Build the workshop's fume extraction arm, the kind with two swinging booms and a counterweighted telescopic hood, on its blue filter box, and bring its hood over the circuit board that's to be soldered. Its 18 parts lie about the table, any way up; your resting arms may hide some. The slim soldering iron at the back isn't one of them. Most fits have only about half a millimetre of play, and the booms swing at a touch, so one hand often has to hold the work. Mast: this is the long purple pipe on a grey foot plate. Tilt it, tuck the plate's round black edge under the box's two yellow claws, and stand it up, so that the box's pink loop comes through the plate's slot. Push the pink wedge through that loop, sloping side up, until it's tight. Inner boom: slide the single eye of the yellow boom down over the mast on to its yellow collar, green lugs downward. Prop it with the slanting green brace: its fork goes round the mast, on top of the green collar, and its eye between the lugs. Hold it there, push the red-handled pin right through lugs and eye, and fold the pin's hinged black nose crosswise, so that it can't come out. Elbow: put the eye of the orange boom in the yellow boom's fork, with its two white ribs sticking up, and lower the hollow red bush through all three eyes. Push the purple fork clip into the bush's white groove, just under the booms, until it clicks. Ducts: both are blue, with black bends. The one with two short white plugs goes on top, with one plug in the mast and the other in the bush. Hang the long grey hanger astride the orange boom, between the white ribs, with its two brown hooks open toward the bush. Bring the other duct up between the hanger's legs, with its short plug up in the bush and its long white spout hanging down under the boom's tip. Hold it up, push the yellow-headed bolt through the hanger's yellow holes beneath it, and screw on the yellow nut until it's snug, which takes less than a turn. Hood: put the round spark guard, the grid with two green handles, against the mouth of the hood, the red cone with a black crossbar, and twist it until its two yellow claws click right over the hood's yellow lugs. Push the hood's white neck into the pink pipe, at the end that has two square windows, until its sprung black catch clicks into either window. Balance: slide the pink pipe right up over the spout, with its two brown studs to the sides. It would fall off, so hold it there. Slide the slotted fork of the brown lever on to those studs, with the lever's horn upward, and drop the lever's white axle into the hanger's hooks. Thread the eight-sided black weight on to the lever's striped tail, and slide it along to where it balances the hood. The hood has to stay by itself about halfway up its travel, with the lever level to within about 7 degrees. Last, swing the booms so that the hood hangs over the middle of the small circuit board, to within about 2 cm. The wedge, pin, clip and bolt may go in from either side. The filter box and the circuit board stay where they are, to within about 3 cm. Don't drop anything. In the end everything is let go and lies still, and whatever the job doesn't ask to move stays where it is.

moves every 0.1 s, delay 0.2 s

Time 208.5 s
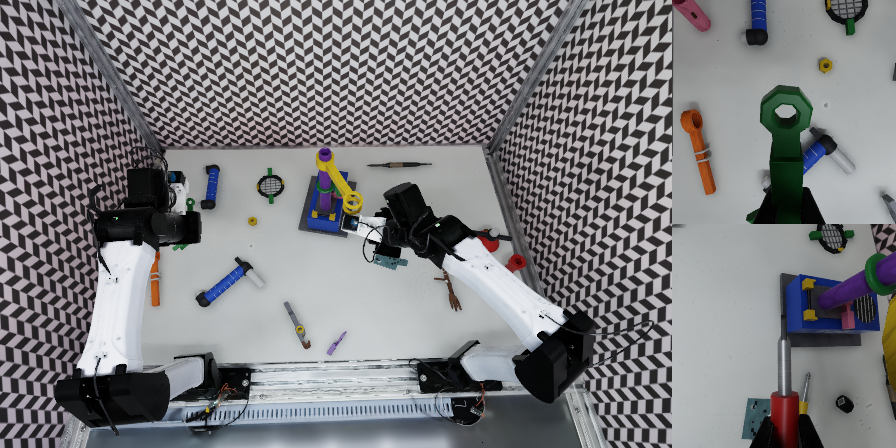C561 R521683346455579542515460590015 L419676342500589546600498504014

R514491509498472497490
R509491507498476499490
R506488512499477501490
R501487510499476503490
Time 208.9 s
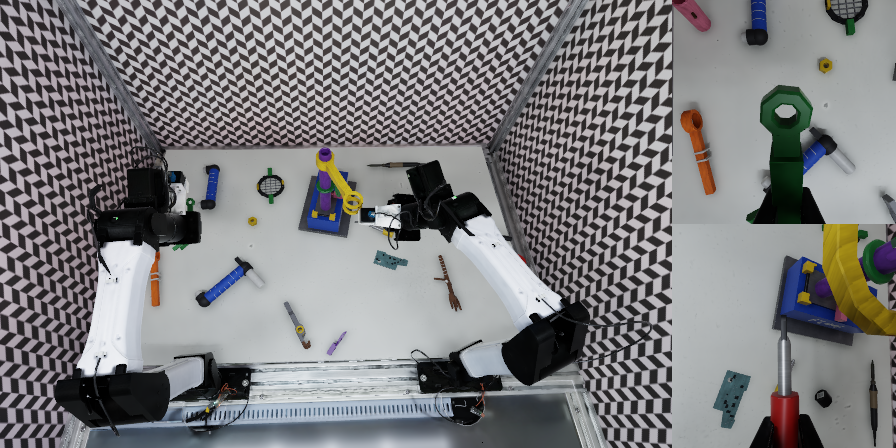C561 R528682352454582536498459591015 L419676342500589546600498504014

R497485512499478504490
R497486517500479506490
R493488515500479506490
R491487516500480507490
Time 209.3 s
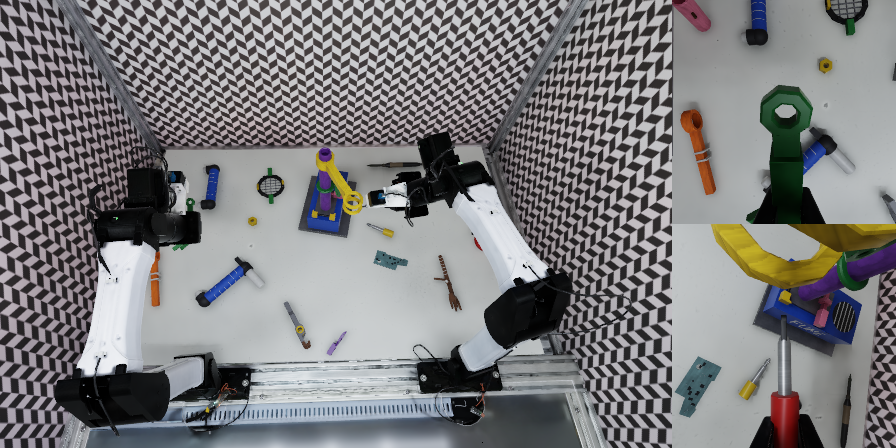C561 R531677364449581528480457588015 L419676342500589546600498504014

R492490509499484506490
R491492502499486506490
R490493499498487506490
R490493499499489507490
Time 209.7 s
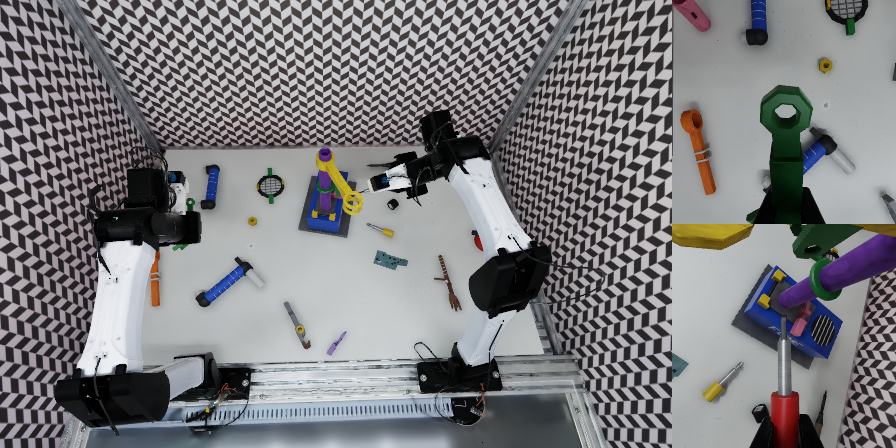C561 R529675374443579523469453583015 L419676342500589546600498504014

R492495499498490506490
R493497496497492505490
R493495497497493505490
R494495496497494505490
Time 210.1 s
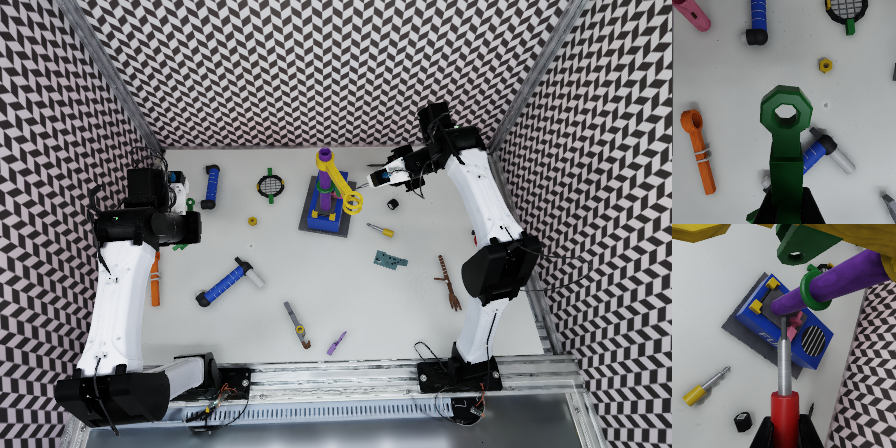C561 R527674377439577520463450579015 L419676342500589546600498504014

R494495496497494505490
R495496496497494505490
R495497493496495505490
R497498491496496504490
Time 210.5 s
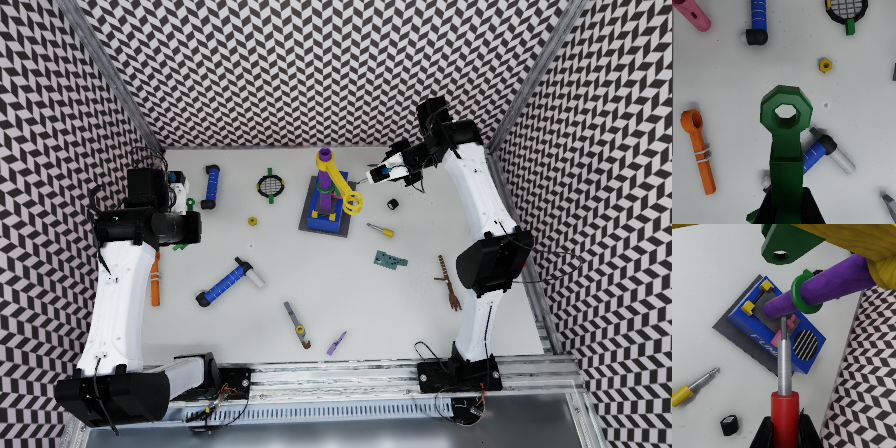C561 R526673380437575518460448576015 L419676342500589546600498504014

R497498489495497504490
R497497489496498504490
R497497490496498504490
R498497490496499504490
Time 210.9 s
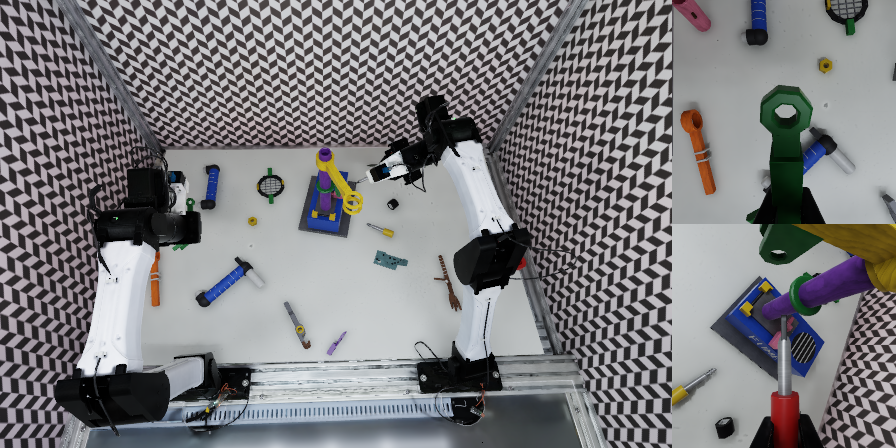C561 R525673381436575517458448574015 L419676342500589546600498504014

R498498491496499503490
R499499493497499502490
R499499494
R500499496
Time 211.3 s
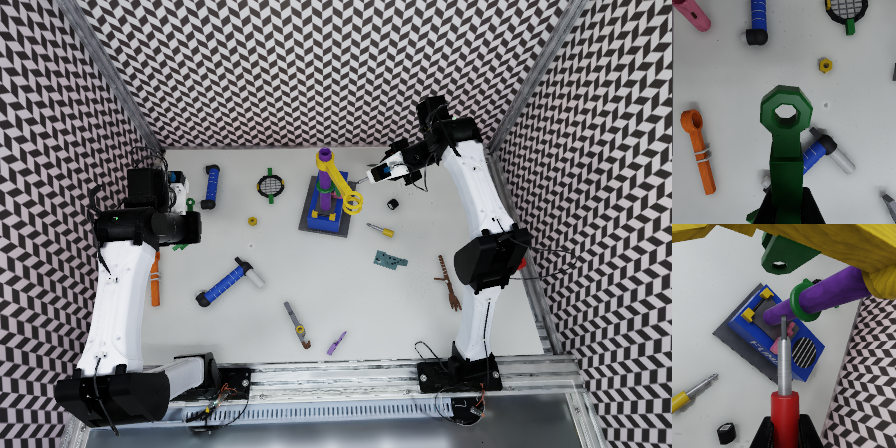C561 R525673380434574514459448575015 L419676342500589546600498504014

R501499498
hold
R501498500
hold
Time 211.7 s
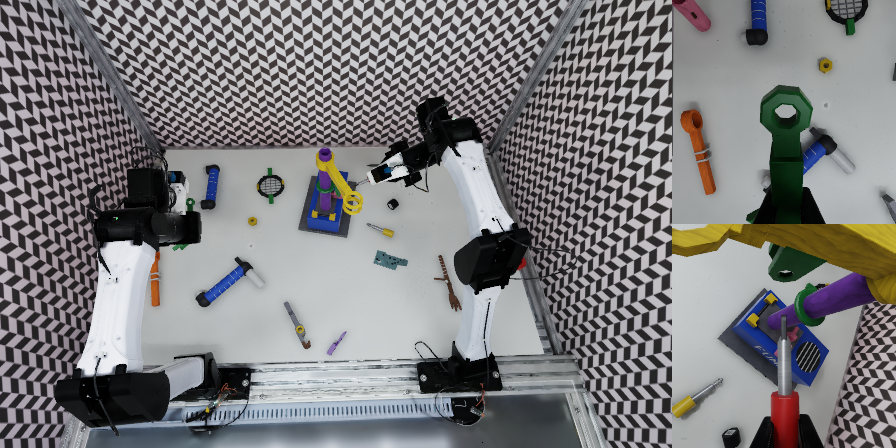C561 R524673379433573512459450576015 L419676342500589546600498504014

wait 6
L502505502501505499490
L504510504501510497490
L509513506504517495490
L514516507506523494490
L519511508510526494490
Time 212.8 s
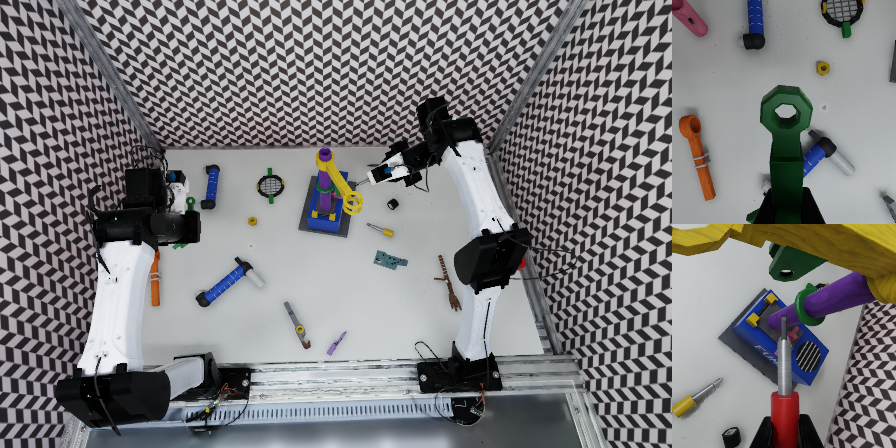C561 R525673379433573512459450576015 L419676343503588548600497500014

L523504509514527494490
L526497509518527495490
L528493509520527496490
L526492508519523497490
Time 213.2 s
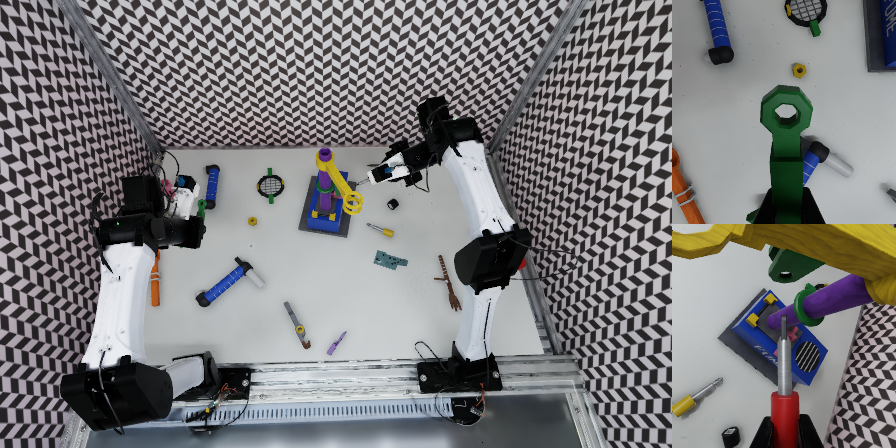C561 R525672379433573512459449576015 L422681346518584551597492479014

L523492507517520497490
L521493505515517498490
L521494504514516498490
L526495504516518499490
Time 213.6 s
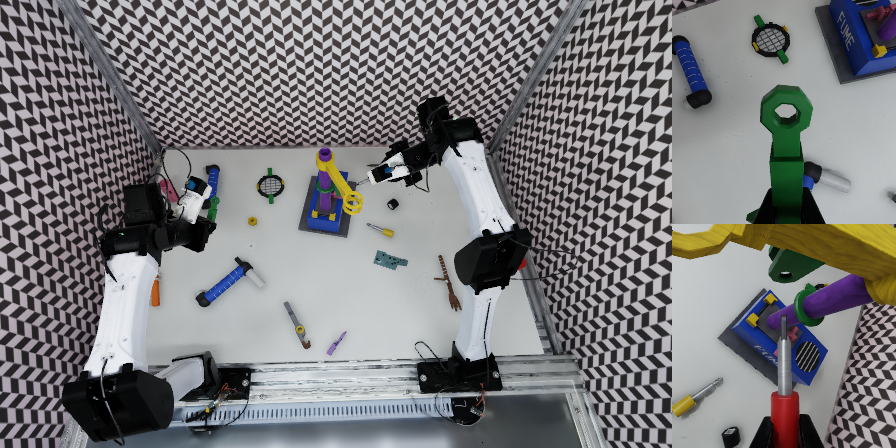C561 R525672379433573512459449576016 L428681348530575558591495459014

L531496505518521499490
L538497506521523499490
L540497507522524499490
L543498507524524500490
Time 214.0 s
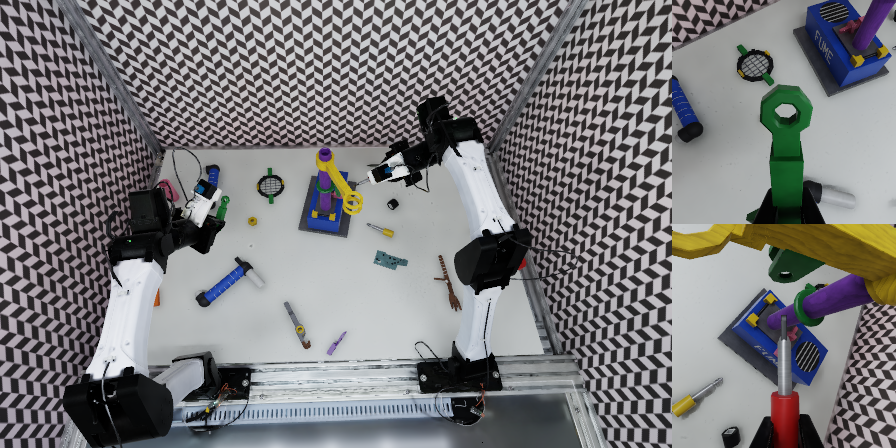C561 R525672379433573512459449576016 L434681350539568562584501446014

L545497508525524500490
L548499506525523500490
L549500506525523499490
L537498505520517499490
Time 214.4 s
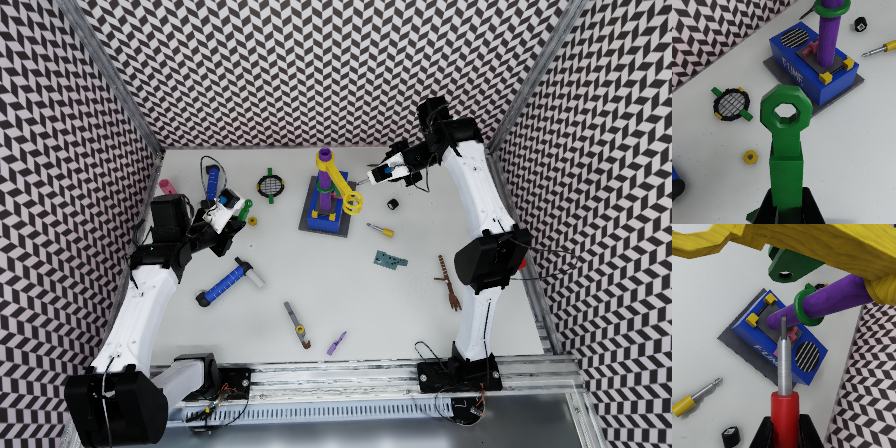C561 R525672379433573513459449576016 L446684353552557563571512430014

L536500504519516499490
L539503503518515499490
L540506500516515499490
L542508499516515498490
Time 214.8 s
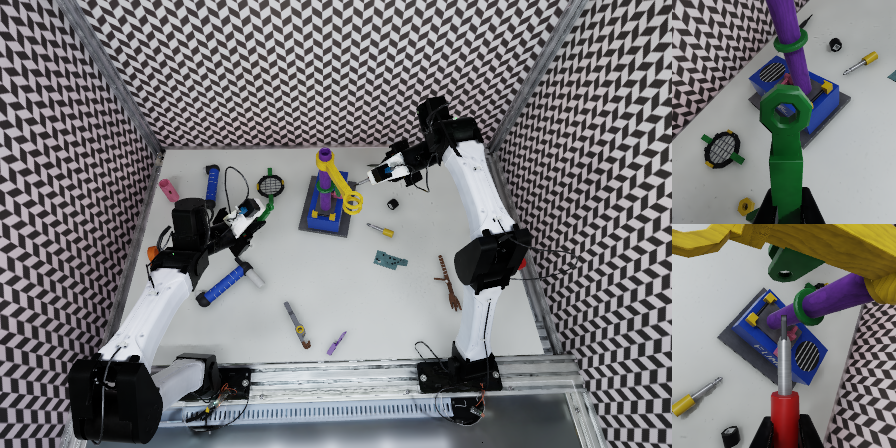C561 R525672379433573513459449576016 L457686355563546563558526423014

L542505499517514497490
L544505498518514497490
L545502499518513496490
L545498500519512495490
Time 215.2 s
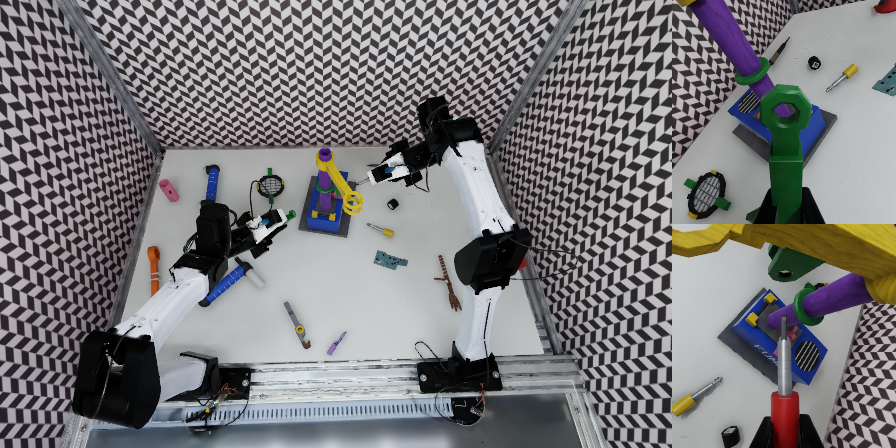C561 R525672379433573513459449576016 L470690355572539558546535419014

L546496501520511494490
L545492506520510493490
L544487511520508492490
L542481514520506491490
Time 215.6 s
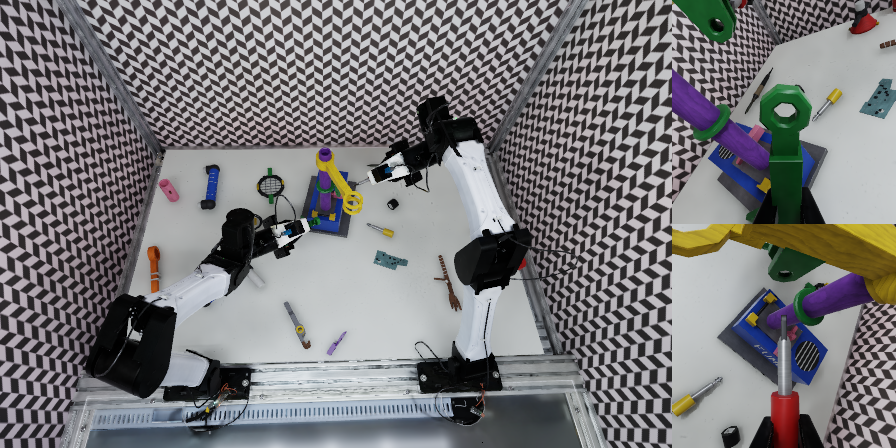C561 R525672379433573513459449576016 L485693355581529552536545418014

L537470520520505490490
L531465522519503490490
L523468521516502491490
L516477512511501493490
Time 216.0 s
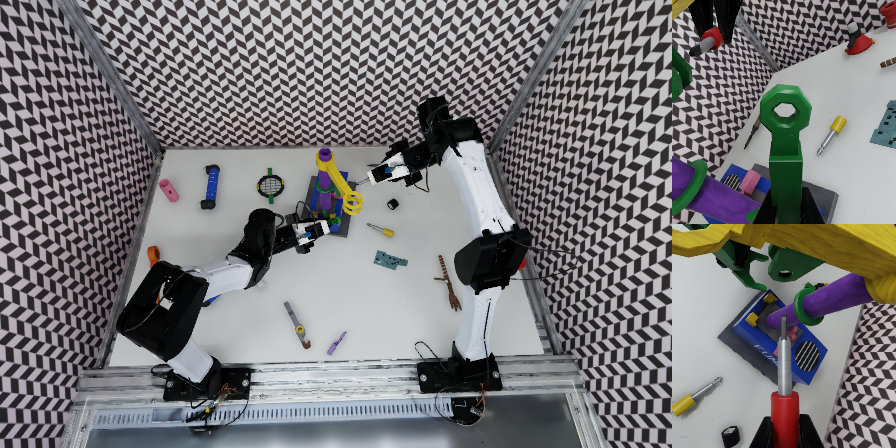C561 R525672379433573513459449576016 L498692360586517548532554422014

L513483509508501495490
L511487508506501496490
L511488509506501496490
L509491506504501497490
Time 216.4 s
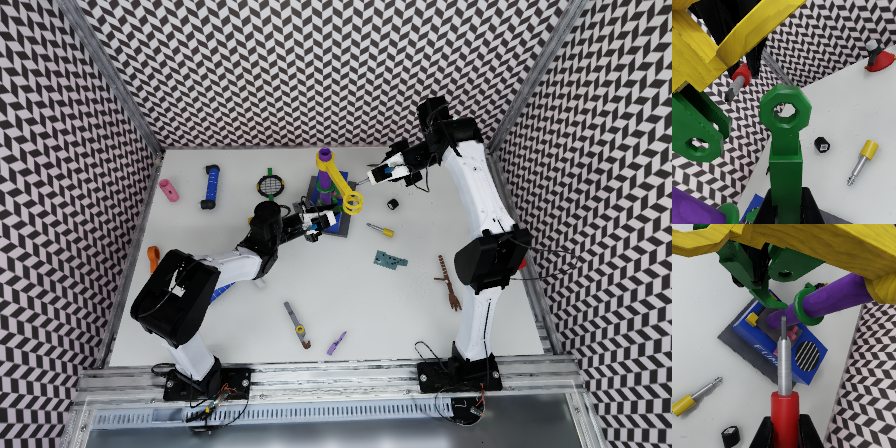C561 R525672379433573513459449576016 L502686365587507548535561428014

L505495505503501498490
L502496505
L500498506
L499499506
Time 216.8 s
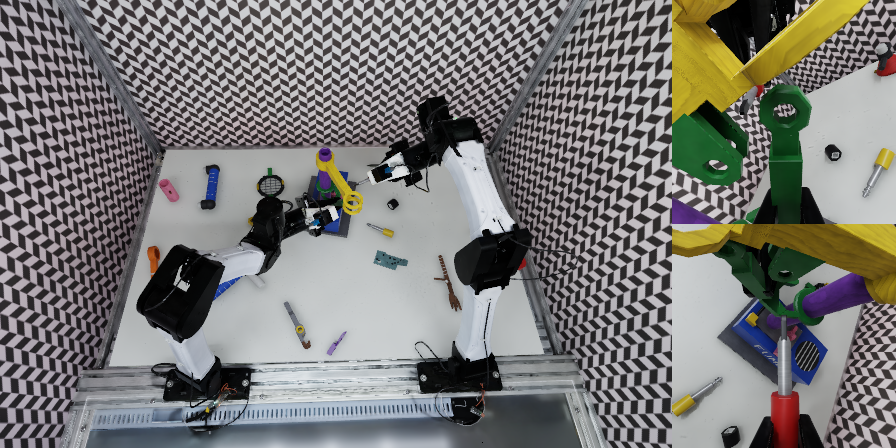C561 R525672379433573513459449576016 L504684368587504549536562431014

L497499507
L497499505
L499498503
hold
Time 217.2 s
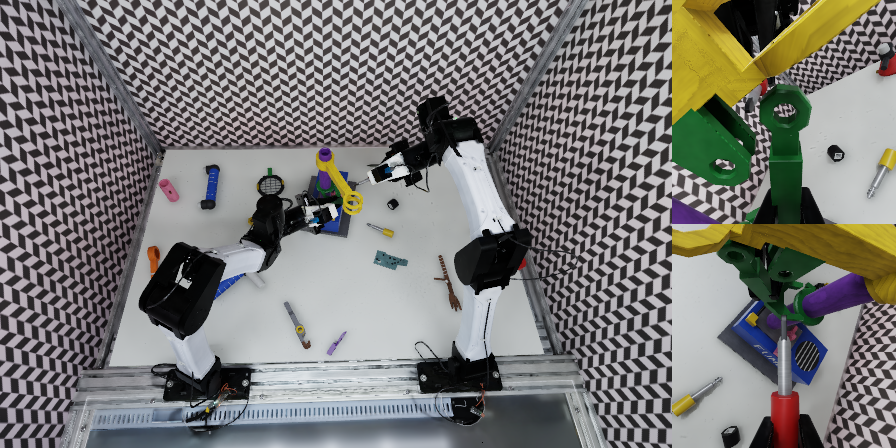C561 R525672379433573513459449576016 L503684370588504548536563431014

hold
hold
hold
hold
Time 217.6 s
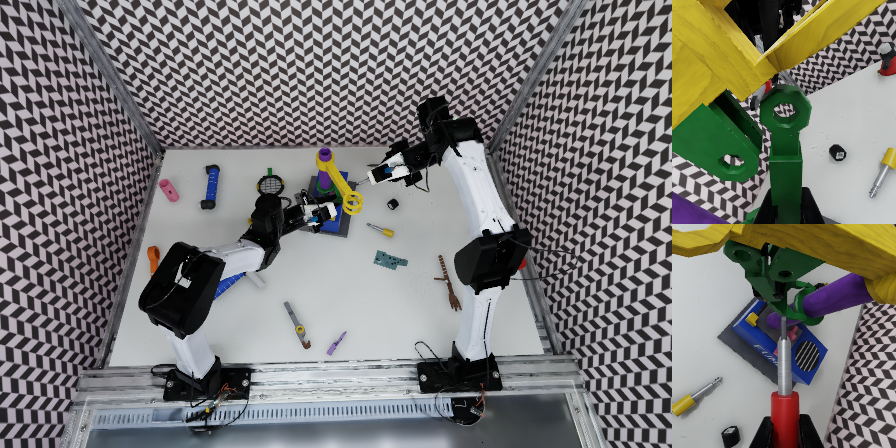C561 R525672379433573513459449576016 L503684370588503548536563431014

hold
hold
hold
hold
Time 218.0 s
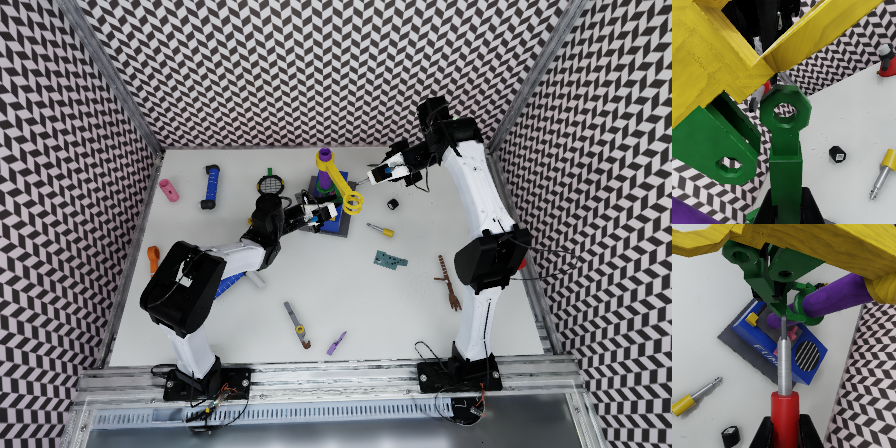C561 R525672379433573513459449576016 L504684370588503547535563431014

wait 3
L499501501
L499501502
L499501502
L499500502
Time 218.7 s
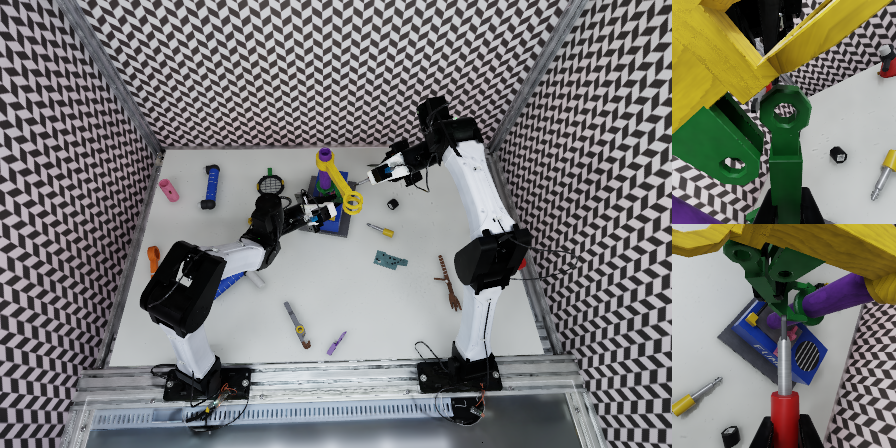C561 R525672379433573513459449576016 L503683370588502547535563431014

L499500502500501499490
L499500502
hold
hold
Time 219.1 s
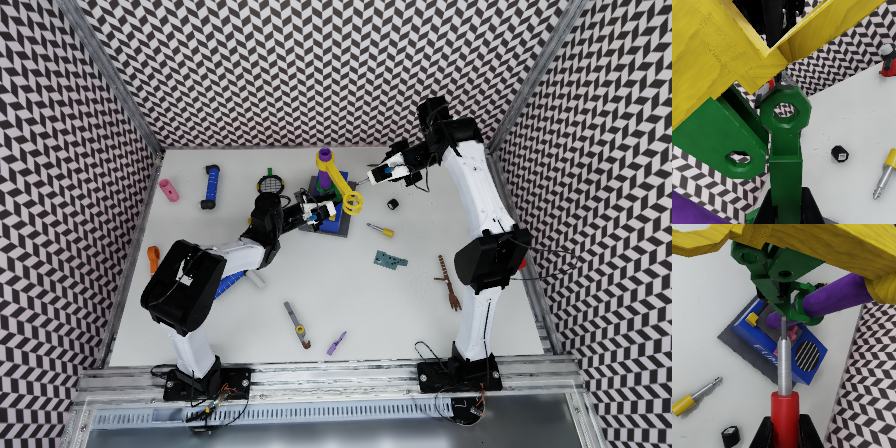C561 R525672379433573513459449576016 L503684371588502547536563431014

hold
hold
L499500502
L498500504
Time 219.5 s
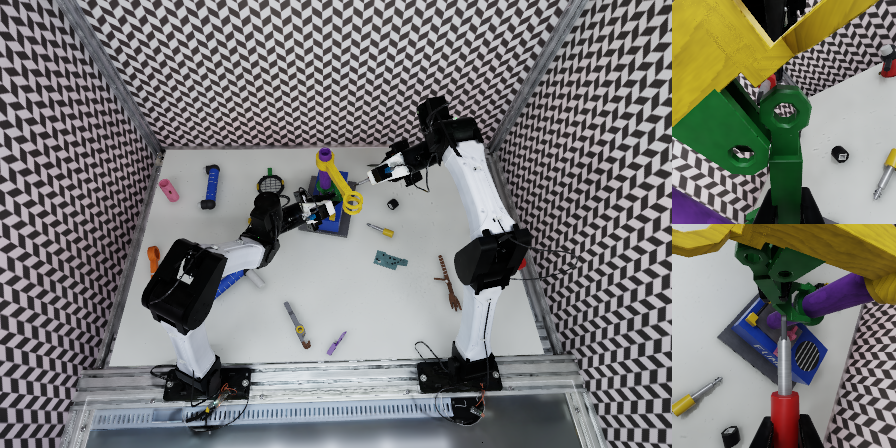C561 R525672379433573513459449576016 L503684371588502547536563431014

L497500506
L496500508
L496500507
L496499506
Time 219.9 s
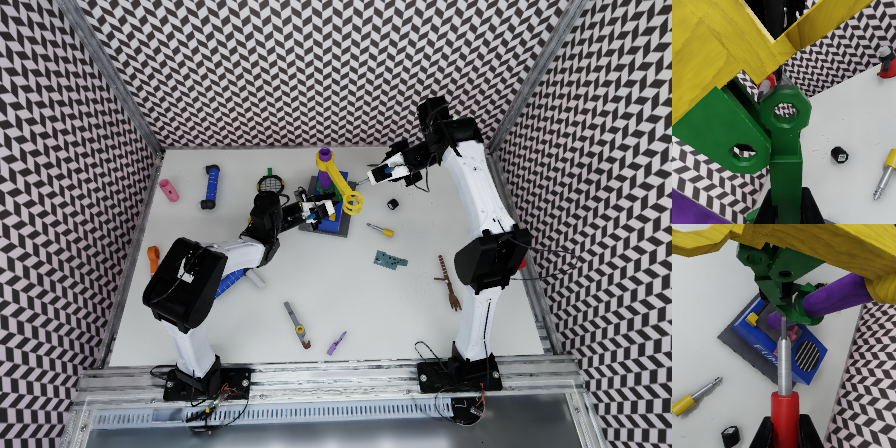C561 R525672379433573513459449576016 L503684372589502545534563430014

L496500506
L496499506
L496499506
L496499506
L496499506
L496500505
L496500505
L496500505
L496500505
L496500505
L497500505
L497500504
L497500504
L497500504
L497500504
L497500504
L497500504
L497500504
L498500503
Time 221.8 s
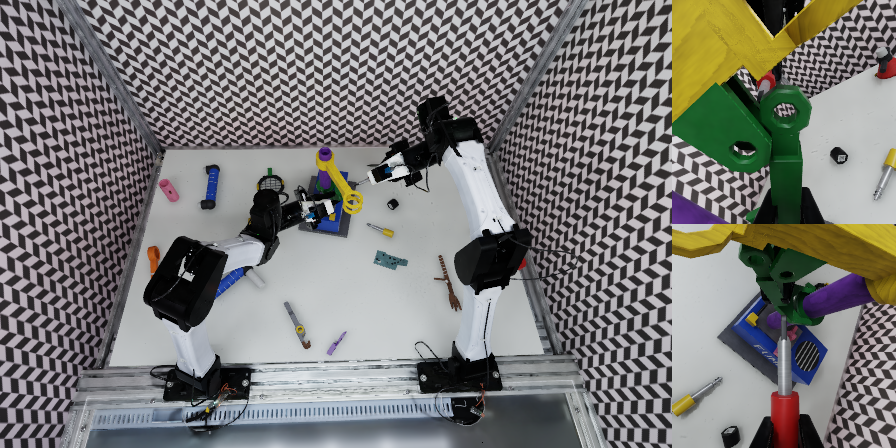C561 R525672379433573513459449576016 L503684372590502544533563430014

L505502493500503501490
L506503490500504501490
L506503491500504501490
L508502488500504501490
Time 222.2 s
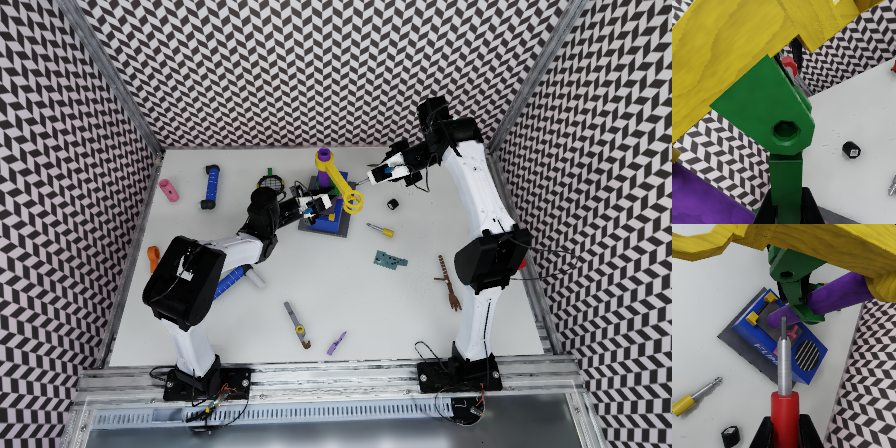C561 R525672379433573513459449576016 L500683376587501549538562432014

L509502485500503501490
L510501483
L509501483500503500490
L509498481500503500490
L510496479500503500490
L510496478500504500490
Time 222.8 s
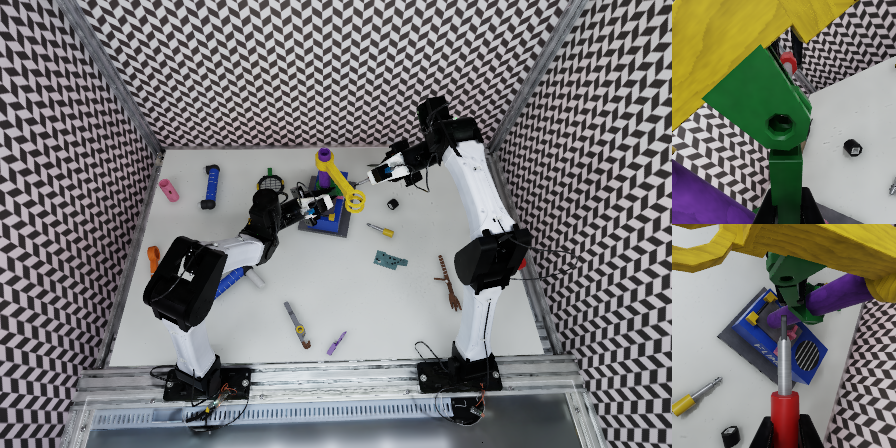C561 R525672379433573513459449576016 L501684376585502552540562433014

L509495478500506500490
L508496479500507500490
L507496479500508500490
L508496479500508500490
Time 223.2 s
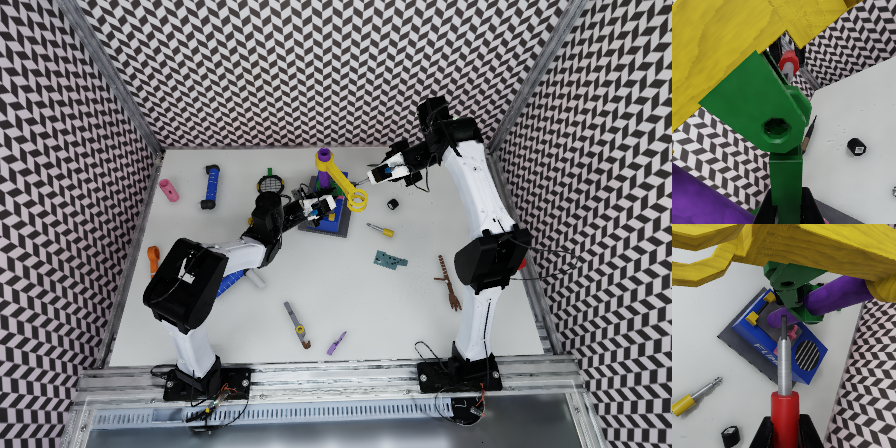C561 R525672379433573513459449576016 L501684376583502556543562434014

L508496479500508500490
L508496481500508500490
L506496487501507499490
L505497494501504499490
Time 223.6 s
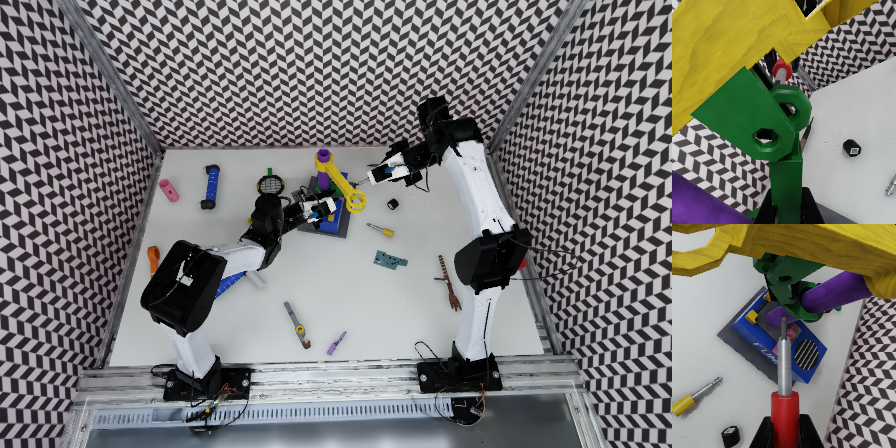C561 R525672379433573513459449576016 L501683374584502555542562434014

L503497498
L502498500
L501498502
L500498503
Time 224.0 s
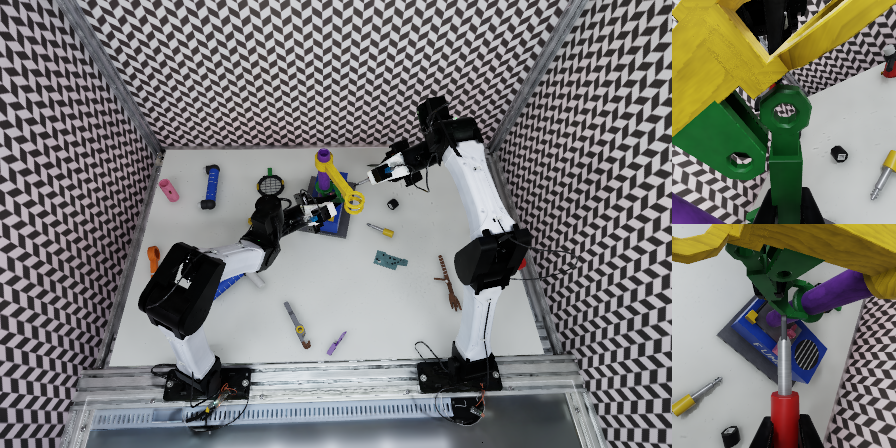C561 R525672379433573513459449576016 L503683370587502549537562431014

L500498503
L500499503
L500500503
L500500503
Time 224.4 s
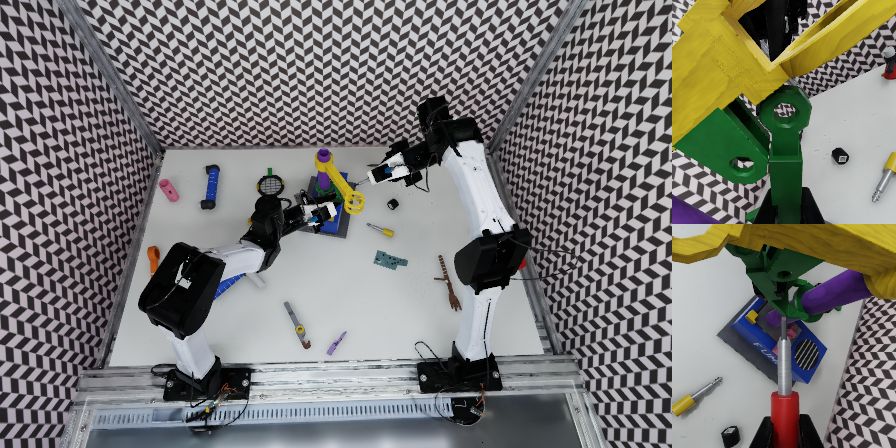C561 R525672379433573513459449576016 L503682370587501549538562431014

L500500503
L500500502
L500500502
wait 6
L500502501
L499501501
hold
hold
hold
L500502500500498500490
L501504499499496500490
L501505499499496500490
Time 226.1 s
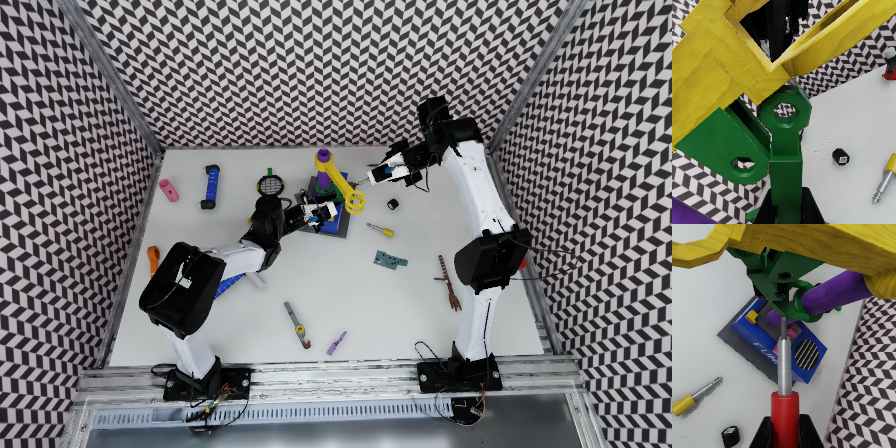C561 R525672379433573513459449576016 L503682370587501549538562431014

L500505498
L498506498
L498506497
L498506497
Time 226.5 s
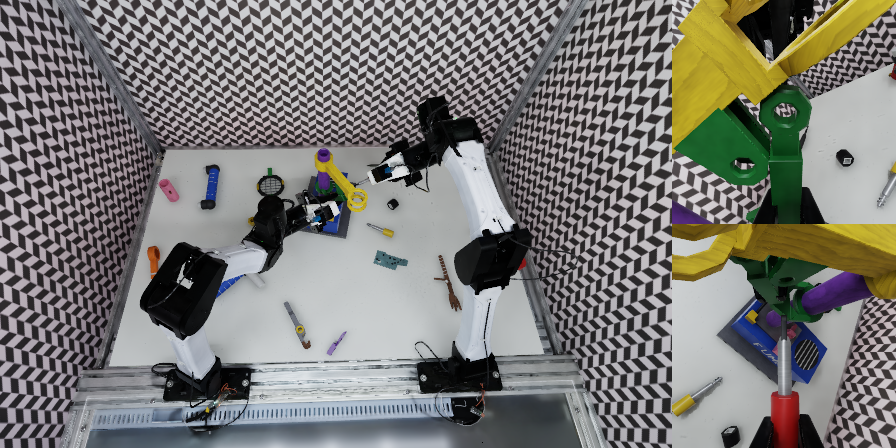C561 R525672379433573513459449576016 L504682370586500552540562433014

L498506497
L498506497
L499504497
L500503497
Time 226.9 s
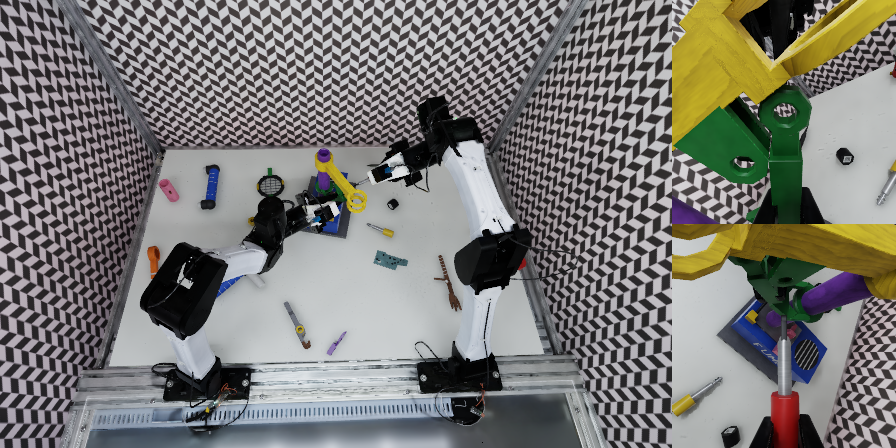C561 R525672379433573513459449576016 L504683370585501553541562433014

L500501498
L501500498
L501500498
hold
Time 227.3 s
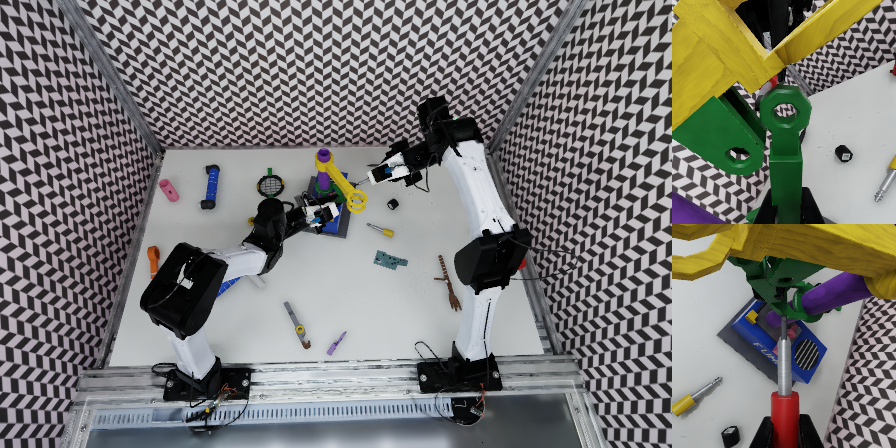C561 R525672379433573513459449576016 L503683370585501553541562433014

L500500500501500501490
L500501502501499500490
L500501504501498500490
L500501506502497500490
L500501505
L500502504
L501502503
L501503503
L501503504
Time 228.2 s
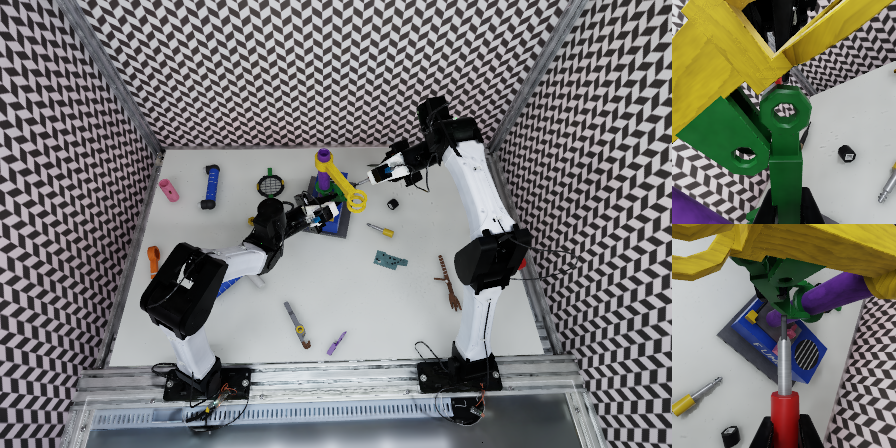C561 R525672379433573513459449576016 L503683371584501554542562434014

L500503505
L499502506
L499500506
L498500506
L498500505
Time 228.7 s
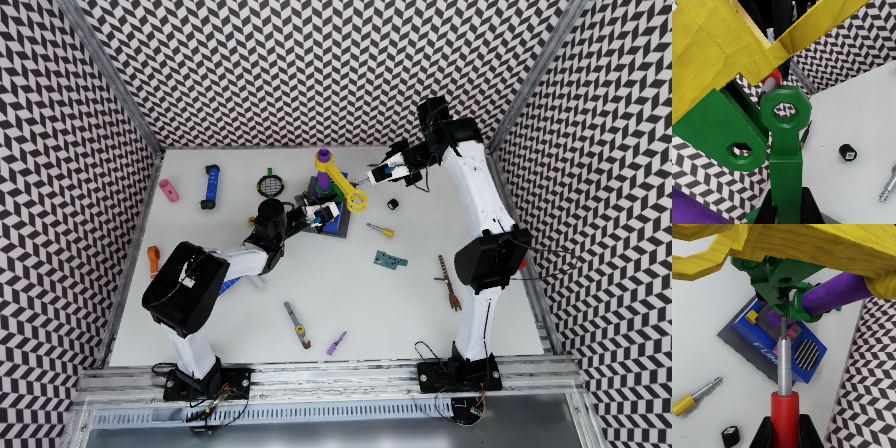C561 R525672379433573513459449576016 L503684371584500555543562434014

L498500504
L498500504
L498500504
L499500505
L499500505
L500500505
L500500503
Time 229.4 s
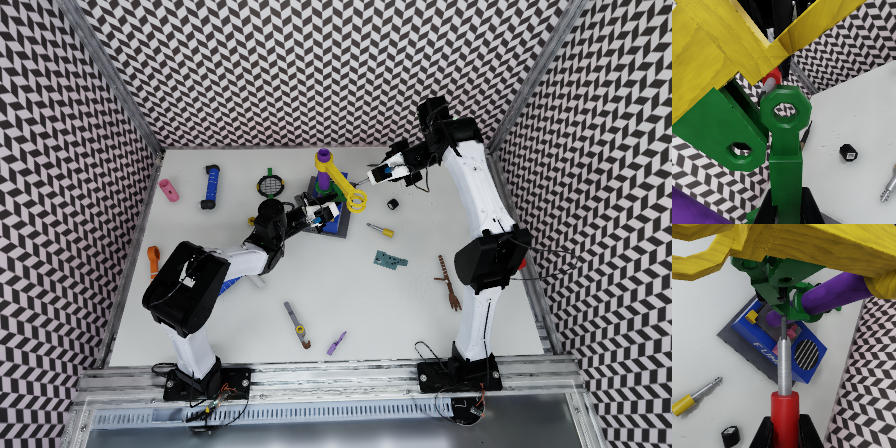C561 R525672379433573513459449576016 L503684371584500555543563435014

L500500501
L498499503
L497500505
L497499505
L499499503
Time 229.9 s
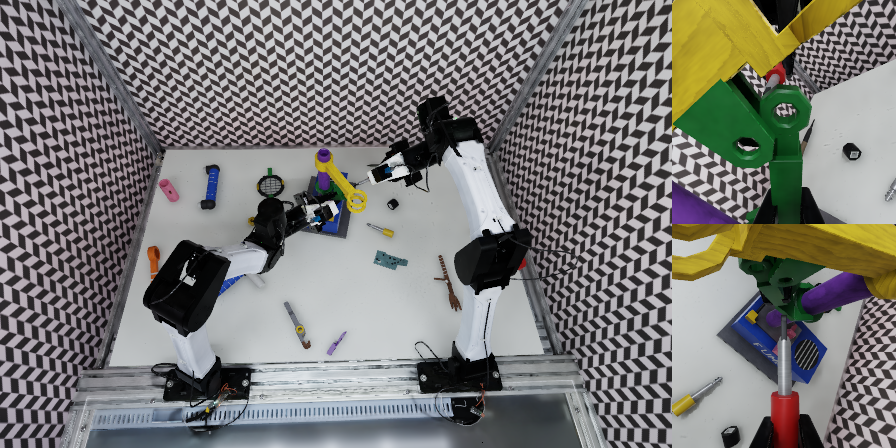C561 R525672379433573513459449576016 L502684373583500556543563435014

hold
L502500499
L502500499
L502500499
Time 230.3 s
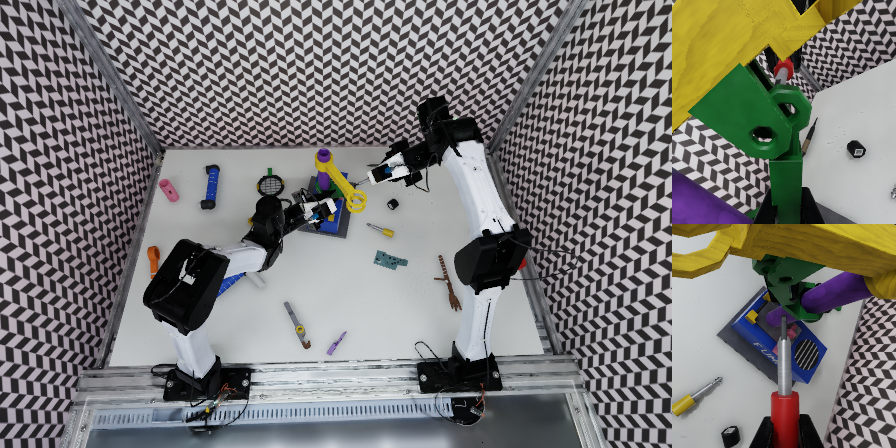C561 R525672379433573513459449576016 L501684374583500556544563436014

hold
hold
hold
hold
L499500502
